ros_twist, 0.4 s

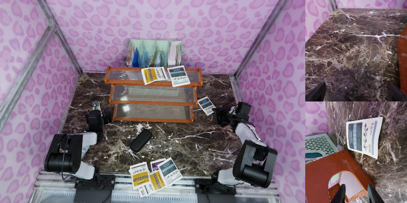R 375 -332 107, 66 37 -65, -61 -24 -76, 34. L 372 345 62, 81 25 -53, 24 -97 -9, 90. Camera -97 1 973, 52 2 -85, 4 -100 -1

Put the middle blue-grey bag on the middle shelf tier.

right_twist: {linear: {x: 0.019, y: -0.047, z: -0.033}, angular: {x: 0.01, y: -0.01, z: 0.04}}
right_gripper: {position: 0.034}
left_twist: {linear: {x: 0.000, y: 0.000, z: 0.000}, angular: {x: 0.00, y: 0.00, z: 0.00}}
left_gripper: {position: 0.090}
